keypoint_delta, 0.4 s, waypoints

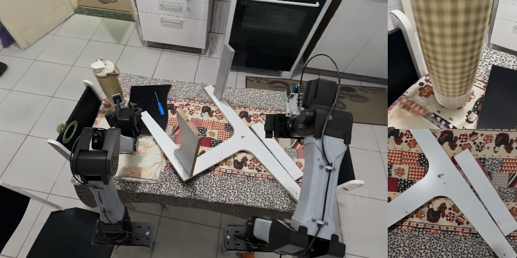R 282 582 358, 1 88 48, 100 0 -2, 92. L -297 797 579, -43 26 87, 90 0 44, 91. Camera 891, 2 86 51, 100 -2 0

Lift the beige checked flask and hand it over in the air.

R500500500500500500500500500 L494503518503470508495475504
